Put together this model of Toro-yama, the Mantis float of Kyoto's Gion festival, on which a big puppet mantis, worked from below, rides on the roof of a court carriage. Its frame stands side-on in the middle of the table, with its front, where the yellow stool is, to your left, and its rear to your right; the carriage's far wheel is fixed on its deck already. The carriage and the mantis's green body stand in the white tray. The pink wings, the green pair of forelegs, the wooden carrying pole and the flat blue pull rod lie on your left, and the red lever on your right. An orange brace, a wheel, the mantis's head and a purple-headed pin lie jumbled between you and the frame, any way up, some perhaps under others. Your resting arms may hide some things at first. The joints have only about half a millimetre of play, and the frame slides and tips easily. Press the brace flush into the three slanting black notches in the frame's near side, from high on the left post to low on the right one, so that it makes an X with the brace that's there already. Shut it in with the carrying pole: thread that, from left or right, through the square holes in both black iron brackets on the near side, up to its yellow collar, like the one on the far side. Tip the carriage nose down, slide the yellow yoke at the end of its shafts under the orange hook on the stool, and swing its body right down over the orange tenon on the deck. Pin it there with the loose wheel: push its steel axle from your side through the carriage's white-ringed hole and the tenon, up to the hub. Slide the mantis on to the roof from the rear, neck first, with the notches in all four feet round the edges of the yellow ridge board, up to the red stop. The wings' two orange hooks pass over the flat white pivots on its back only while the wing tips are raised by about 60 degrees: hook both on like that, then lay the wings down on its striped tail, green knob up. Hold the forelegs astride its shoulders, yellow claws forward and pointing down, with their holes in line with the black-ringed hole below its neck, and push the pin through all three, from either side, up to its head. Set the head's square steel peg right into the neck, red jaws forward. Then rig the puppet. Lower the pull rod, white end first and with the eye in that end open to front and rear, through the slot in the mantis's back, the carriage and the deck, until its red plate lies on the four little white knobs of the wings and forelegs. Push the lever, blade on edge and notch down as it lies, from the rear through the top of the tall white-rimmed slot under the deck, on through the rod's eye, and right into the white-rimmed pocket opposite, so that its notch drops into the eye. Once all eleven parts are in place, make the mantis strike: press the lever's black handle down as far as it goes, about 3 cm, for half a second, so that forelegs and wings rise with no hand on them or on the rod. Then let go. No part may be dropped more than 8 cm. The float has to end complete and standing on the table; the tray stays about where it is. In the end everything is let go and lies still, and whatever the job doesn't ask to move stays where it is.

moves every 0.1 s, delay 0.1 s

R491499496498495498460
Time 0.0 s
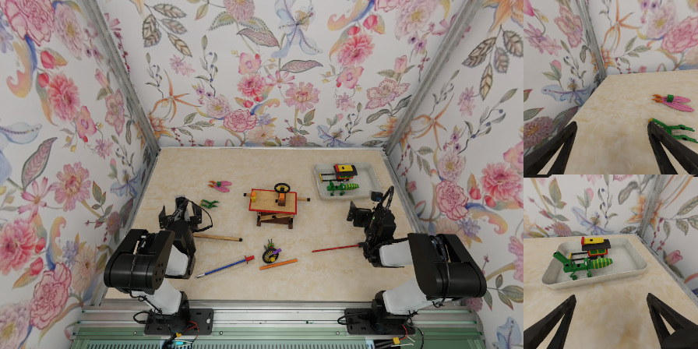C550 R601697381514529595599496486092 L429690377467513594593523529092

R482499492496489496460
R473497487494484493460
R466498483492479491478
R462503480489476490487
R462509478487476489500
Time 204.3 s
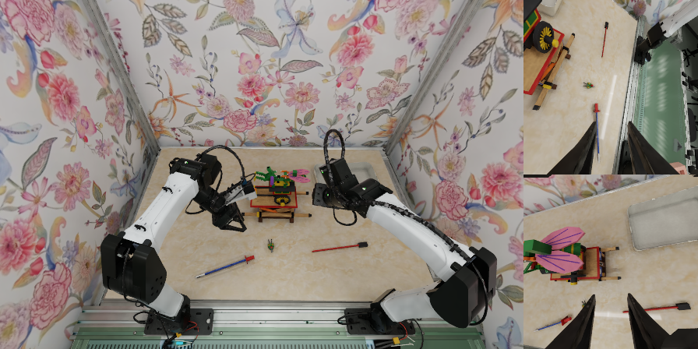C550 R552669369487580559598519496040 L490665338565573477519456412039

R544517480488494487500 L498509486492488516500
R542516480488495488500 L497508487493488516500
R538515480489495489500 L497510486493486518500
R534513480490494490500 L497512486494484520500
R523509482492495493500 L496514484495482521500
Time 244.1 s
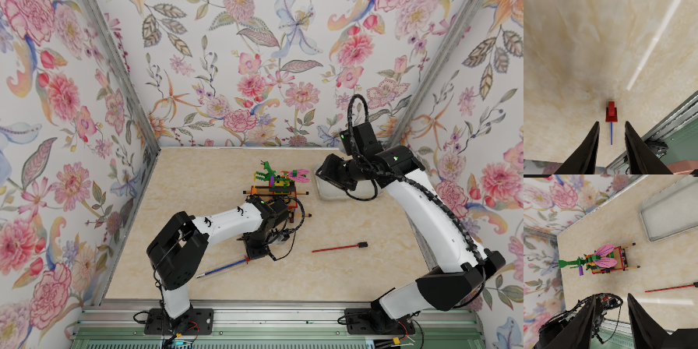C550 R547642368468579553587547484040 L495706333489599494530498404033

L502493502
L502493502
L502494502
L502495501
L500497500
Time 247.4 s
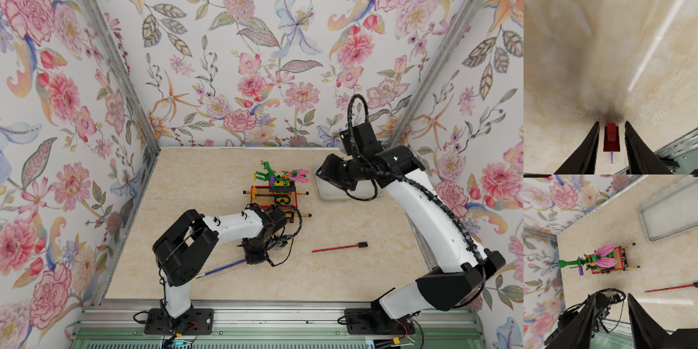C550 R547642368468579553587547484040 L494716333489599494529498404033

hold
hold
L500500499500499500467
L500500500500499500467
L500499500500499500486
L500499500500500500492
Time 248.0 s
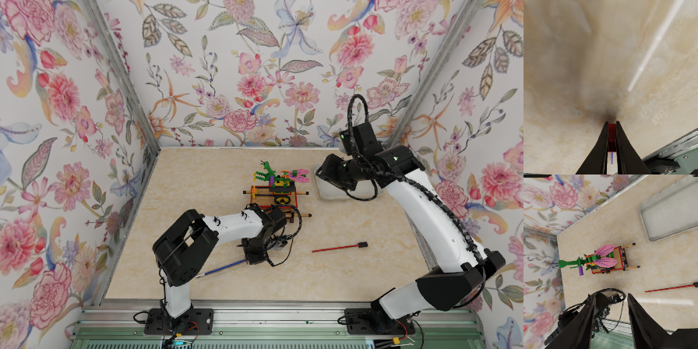C550 R547642368468579553587547484040 L494716333489599494529498404009

L500499500500500500492
L500499500500500500492
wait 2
L500485498
L499470496
L491454486
L485440477
L477433472504500497492
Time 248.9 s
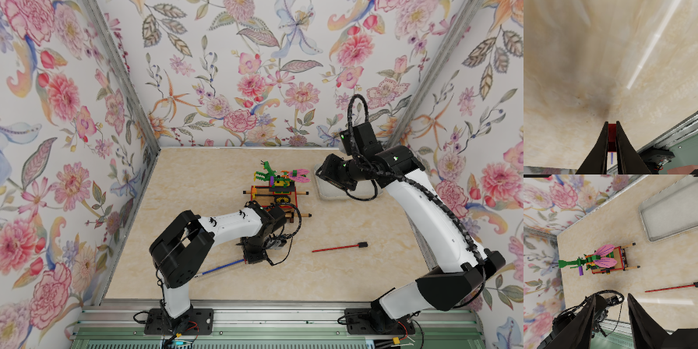C550 R547642368468579553587547484040 L492710332488599494530497405009

L473433470506499497492
L485444488511497496492
L498453506516496495492
L513463523518495494492
L522467532520494492492
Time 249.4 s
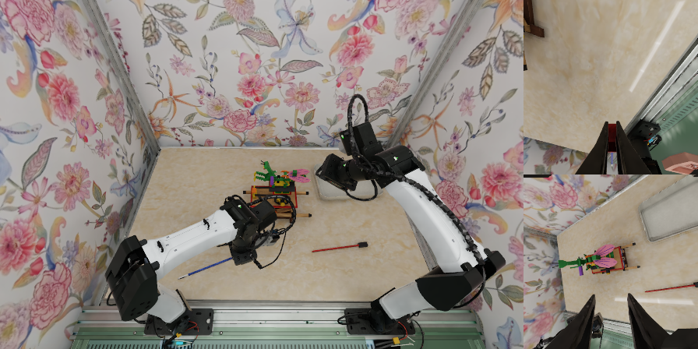C550 R547642368468579553587547484040 L487689327494600505531507405009

L522473530519495491492
L527470534521494489492
L531466539523494487492
L536456544526492485492
L538452546527491483492
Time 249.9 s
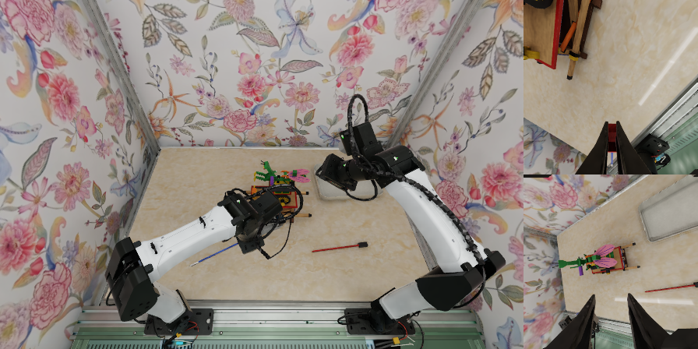C550 R547642368468579553587547484040 L494680338502597526538523411009

L537450544526491483492
L535449543526490482492
L533445541525489481492
L532441540525489480492
L530438537525488479492
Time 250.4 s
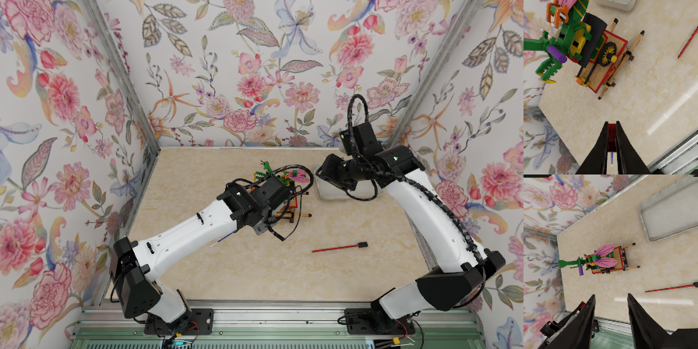C550 R547642368468579553587547484040 L504665352513585551552538423009

L528435535525488479492
L525433532525488478492
L523431531524487477492
L520429528524487476492
L518427525523487475492
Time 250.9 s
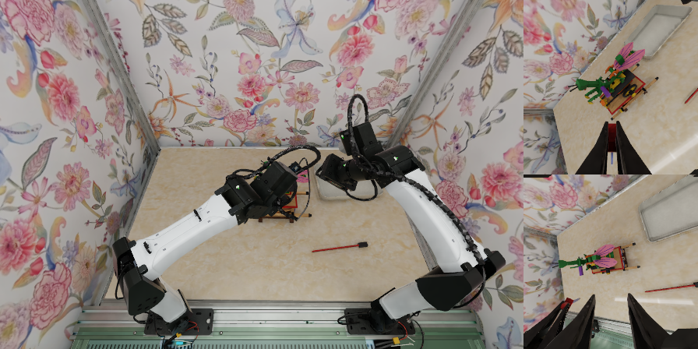C550 R547642368468579553587547484040 L512647363520567572569543441009

L515426522523487475492
L512425520522487474492
L509425517522487473492
L506425514521487473492
L503425511521487472492
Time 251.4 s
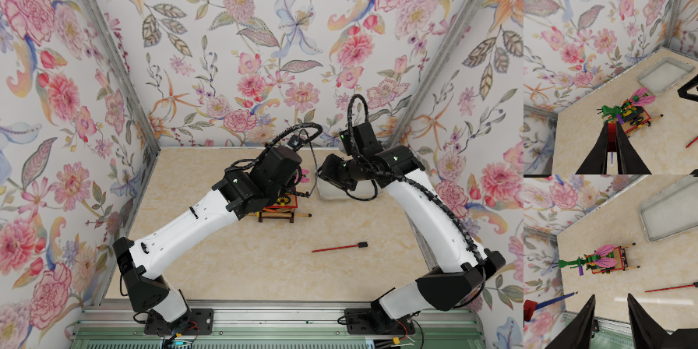C550 R547642368468579553587547484040 L515626370522545587584536460009

L500425509520487471492
L496427506519487471492
L494427503519487470492
L491430501518487470492
L489433500517487469492
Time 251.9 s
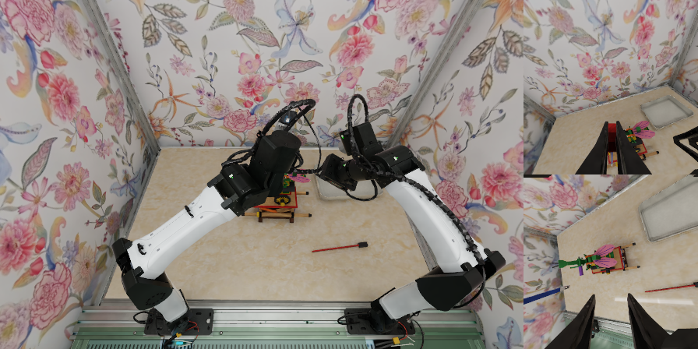C550 R547642368468579553587547484040 L515605374517522596596519479009

L498449511512487474492
L508465522508487478492
L517491527502491487492
L520515526496494496492
L515525522493497501492
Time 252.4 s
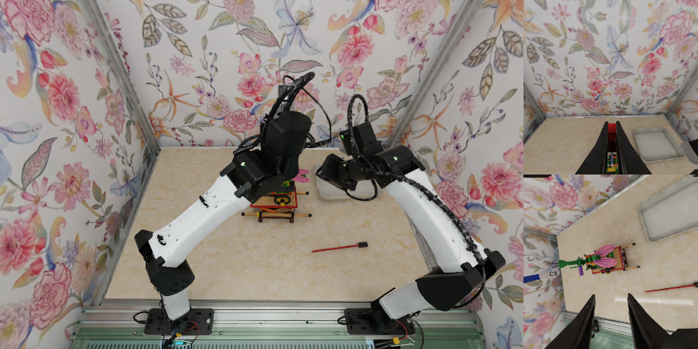C550 R547642368468579553587547484040 L518594381507510599600499493009

L508514513496498500492
L503511509497499499492
L501508507499499498492
L502506508499500498492
L502510508
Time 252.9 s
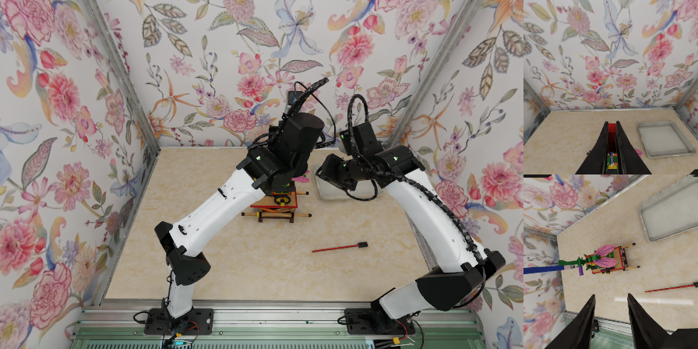C550 R547642368468579553587547484040 L521603387503518598600504496009

L503512508
L502511506501501497492
L500496502504501494492
L496485500506501492492
L493479498507500491492
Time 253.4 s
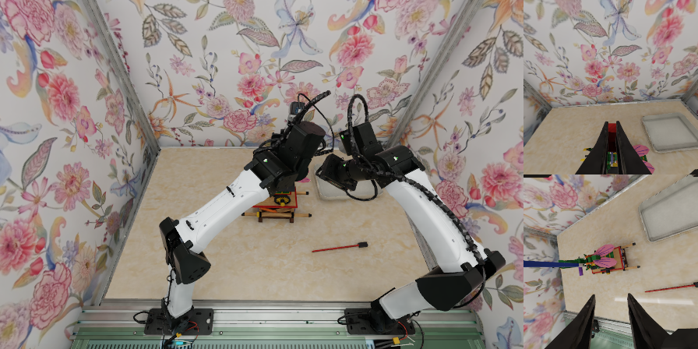C550 R547642368468579553587547484040 L522615390502525597599510496009

L491477498507500491492
L491477499507500491492
L492479500507500491492
L493479500506500492492
L494479500506500492492
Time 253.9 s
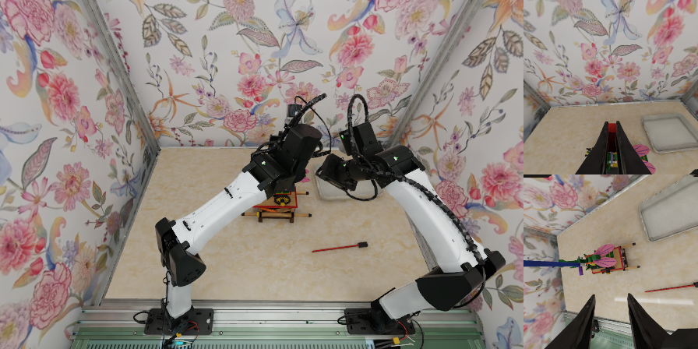C550 R547642368468579553587547484040 L521615390502524597600508495009

L494479500506500493492
L494479500506500493492
L495479500506500493492
L495479500506500493492
L496480500505500494492
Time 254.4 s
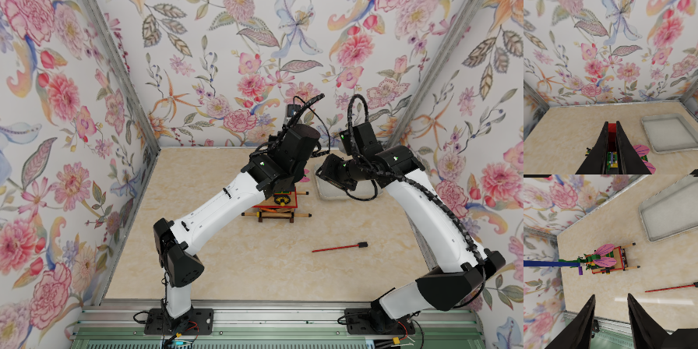C550 R547642368468579553587547484040 L521615390503523597600507495009

L496481500505500494492
L497482500505499495492
L498486499504499496492
L501495497
L502501497
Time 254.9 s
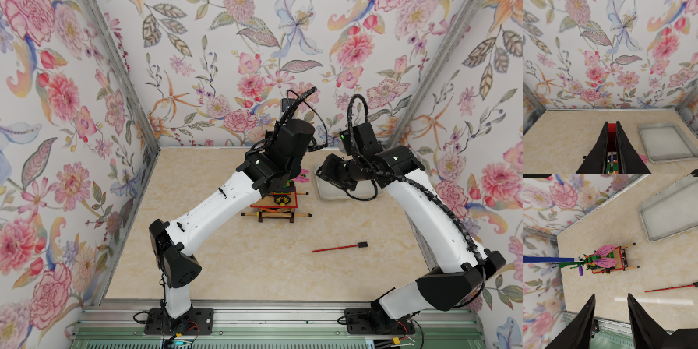C550 R547642368468579553587547484040 L519610391504518598600501496009

L502504497
L502504498
L501504498
L502504498
L502504499
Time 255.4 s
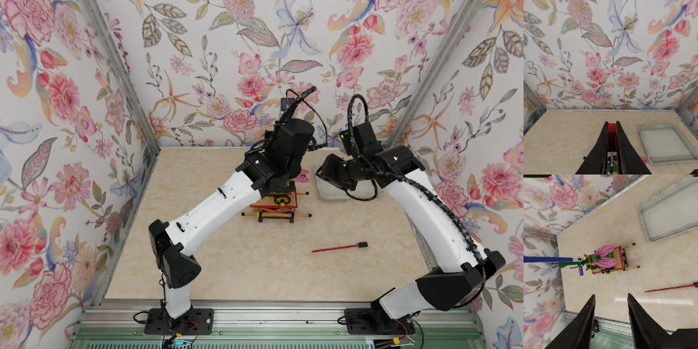C550 R547642368468579553587547484040 L519609391503517598600501497009

L501503499
L501503501
L501504501
L501503501
L501503501
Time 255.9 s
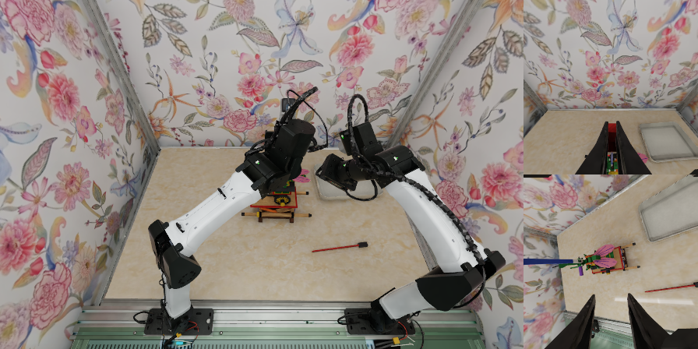C550 R547642368468579553587547484040 L519609390503518598600502496009

L501503501
L501502501
L501502501
L502503500
L502504499
L503506499
L503508499
L502509500
L501508500501501499492
L501505500
L500502499502501497492
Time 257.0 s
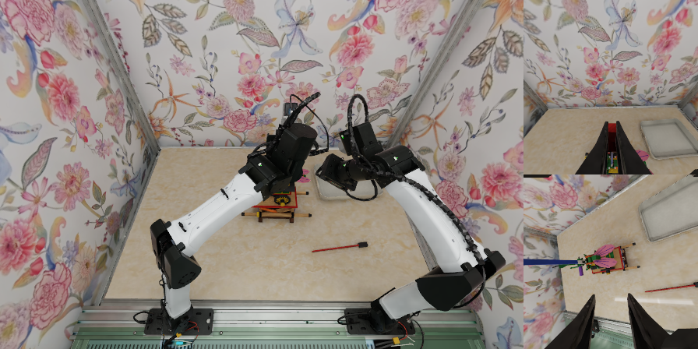C550 R547642368468579553587547484040 L520614391503520598600504496009

L499496497502501497492
L498496496502501497492
L498494496502501497492
L498494496502501497492
L499493497502501497492
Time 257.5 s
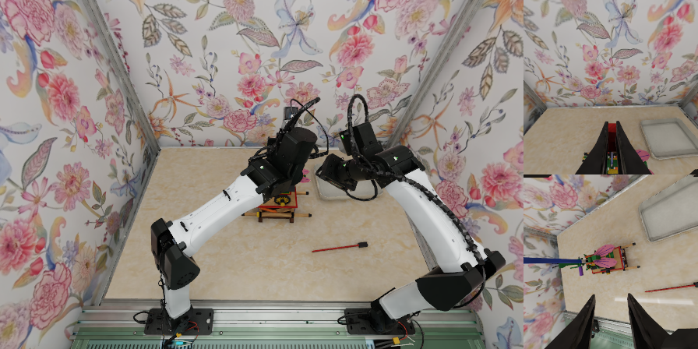C550 R547642368468579553587547484040 L521616391503520598600504496009

L498493497502501497492
L498493496502501497492
L498493496502501497492
L499493497502501497492
L500494498
L501498499
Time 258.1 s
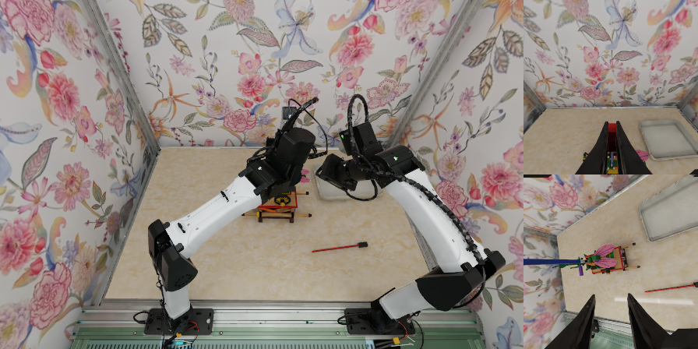C550 R547642368468579553587547484040 L520614390504518598600502496009

L501501500
L502503501
L501502501
L501502501
L501502501
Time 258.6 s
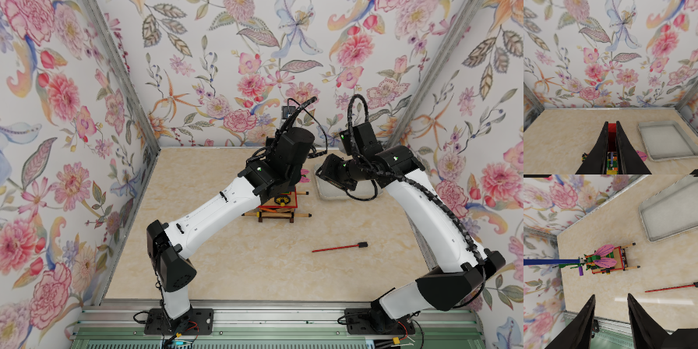C550 R547642368468579553587547484040 L520614390504517598600501495009

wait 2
L499501502
L497501503
L497501502
L498501501
L498501501
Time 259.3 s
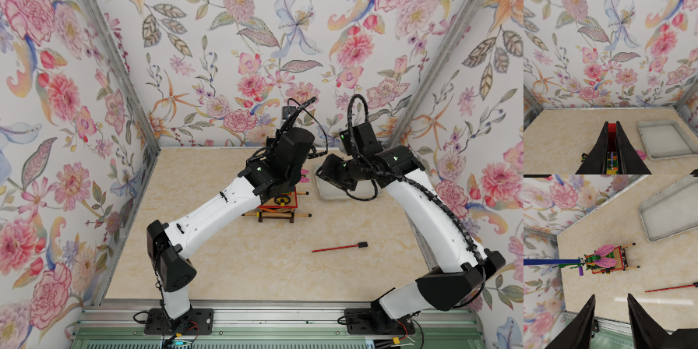C550 R547642368468579553587547484040 L520614390505518598600501495009

L498500501
L498500501
L498500501
L498500501
L498500501
L498500501
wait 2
L498500501
L497499501500499501492
L498499500
hold
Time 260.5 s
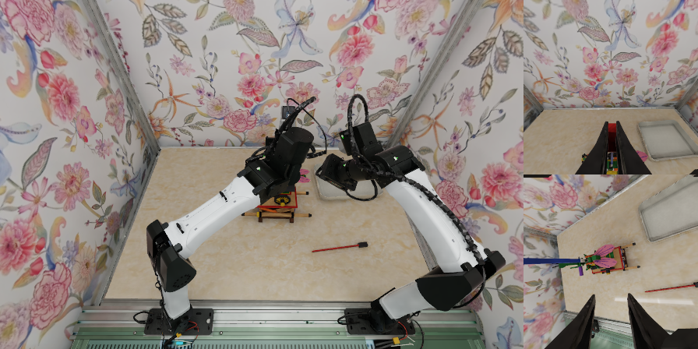C550 R547642368468579553587547484040 L520614390505518598600501495009

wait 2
L500501499
L501503498
L501504498
L501504498
L501502498
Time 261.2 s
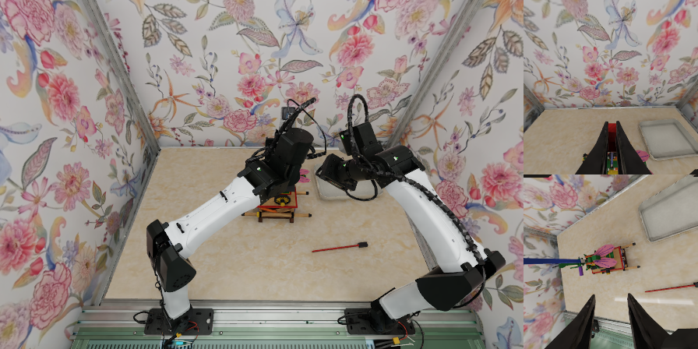C550 R547642368468579553587547484040 L520616390504518598600503495009

L501498497
L500497497
L500497497
L500497498
L499497498
L499497499
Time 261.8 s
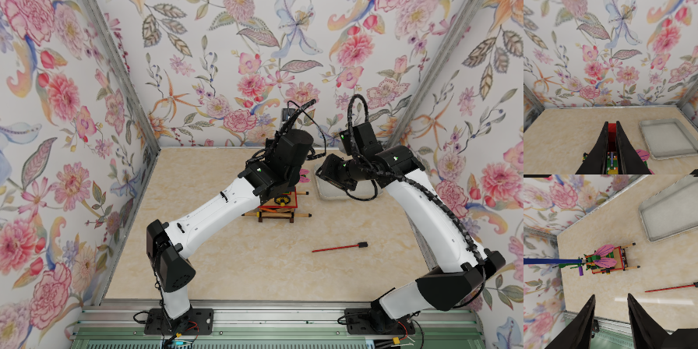C550 R547642368468579553587547484040 L520616390504518598600503495009

L499498499
L499498499
hold
hold
hold
hold
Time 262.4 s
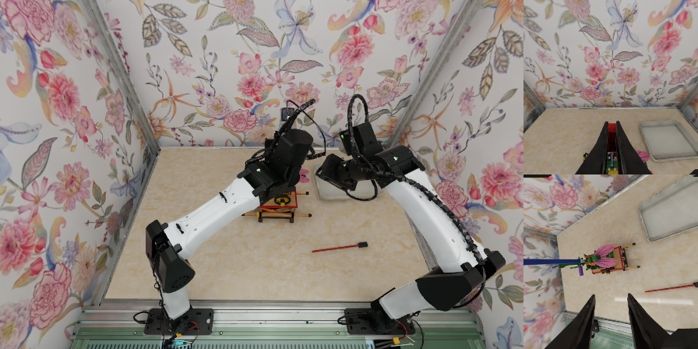C550 R547642368468579553587547484040 L519615390503517598600502496009

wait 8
L501504500
L501507500
L501510500
L500509500
L499507500
L499505500
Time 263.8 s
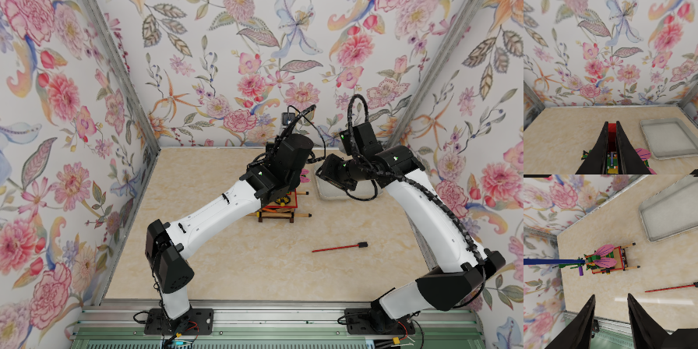C550 R547642368468579553587547484040 L520620390503518598600503496009

L499505499
L499506499
L500509499
L500511500501501499492
L500518500
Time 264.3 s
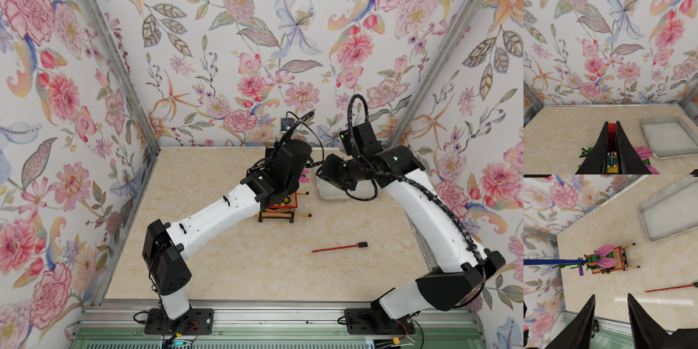C550 R547642368468579553587547484040 L519624390503518598600502496009

L500524500
L501527500
L501526501
L501517501
L501512500
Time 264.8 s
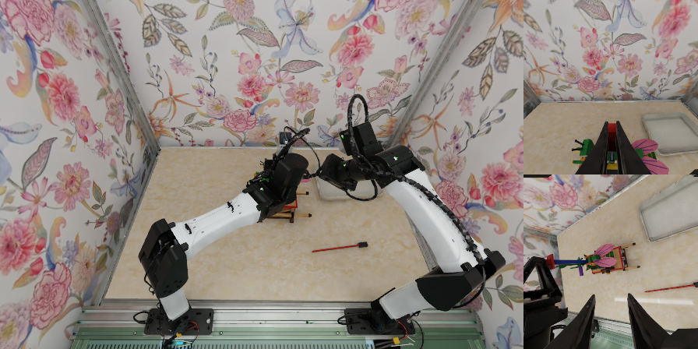C550 R547642368468579553587547484040 L519635390504518598600502496009

L501509500
L501510500
L501508500
L501505501
L501504500
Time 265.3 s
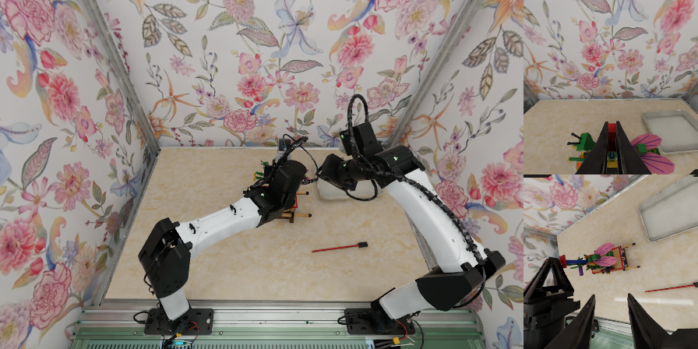C550 R547642368468579553587547484040 L519640390504518598600502496009

L501504500
L501504500
L501504501
L502504501
L502504501
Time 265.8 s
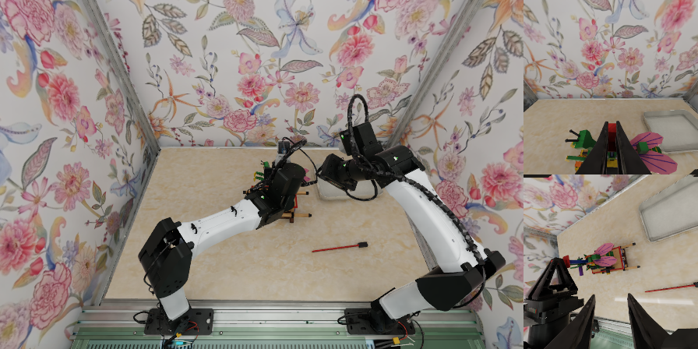C550 R547642368468579553587547484040 L519642390504518598600501496009

L502503501
L502502501
L502501501
L502501501
L502502501
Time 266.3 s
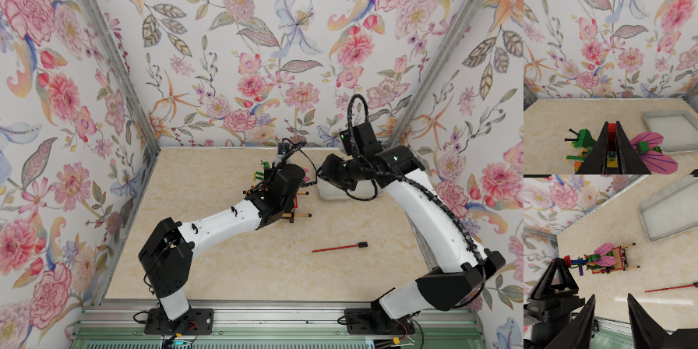C550 R547642368468579553587547484040 L519643390504517598600501496009

L502502500
L502502500
L501502501
L501502501
L501502500
L501502500
L501502501
L501502500
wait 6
L500503500
L500504500
L500505500
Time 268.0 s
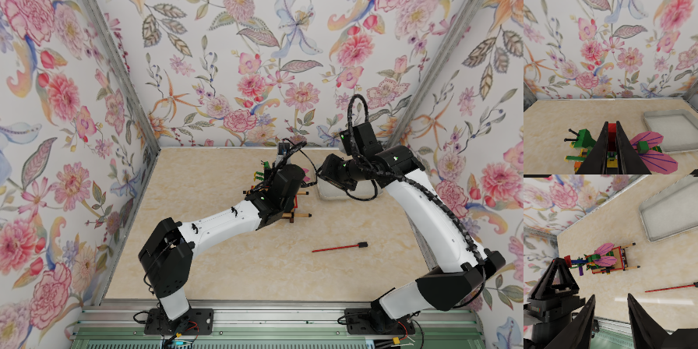C550 R547642368468579553587547484040 L519643390504517598600502495009

L500504501
L501505501
L501506501
L501509501
L501512501
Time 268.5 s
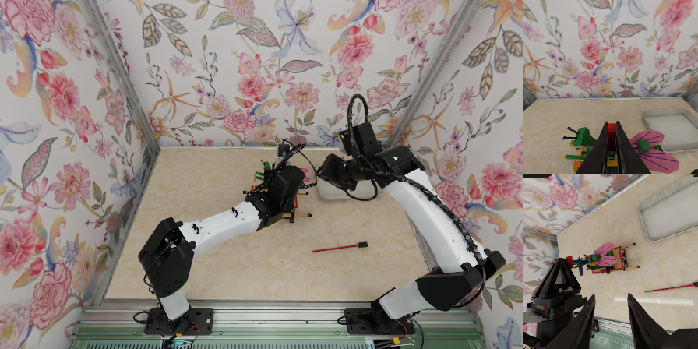C550 R547642368468579553587547484040 L519644390505517598600502495009

L501516501
L500518501
L500518502
L500515503
L499512503
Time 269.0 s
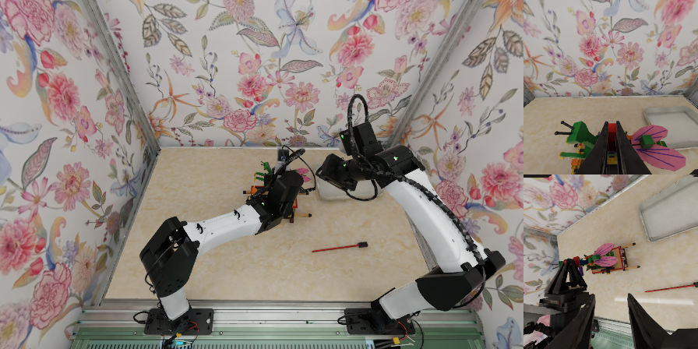C550 R547642368468579553587547484040 L519649389505517598600502495009

L498510503
L499511503
L500511502
L500509502
L500507502
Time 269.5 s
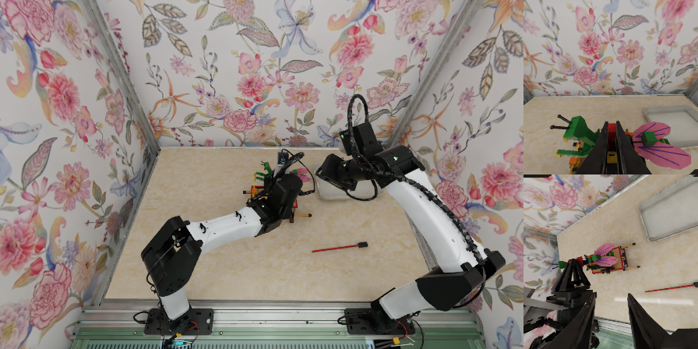C550 R547642368468579553587547484040 L519652389505517598600502495009

L499505502
L499505502
L500505502
L500504502
L499503501
hold
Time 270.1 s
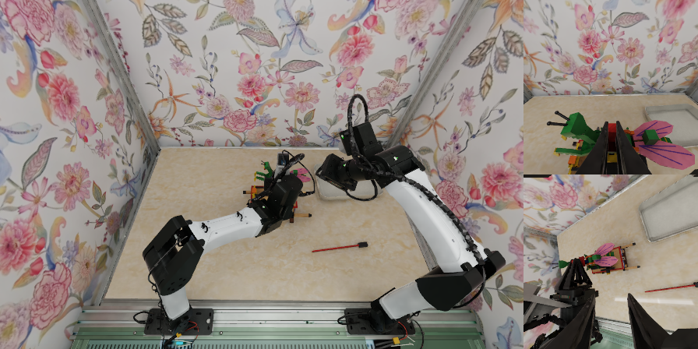C550 R547642368468579553587547484040 L520653390505517598600502495009

hold
hold
R509511497496505501500 L499500500500499500516
R518523494491510502500 L500500500500500500516
R526532490488514503500 L500501500500500500513
R530532489487517505500
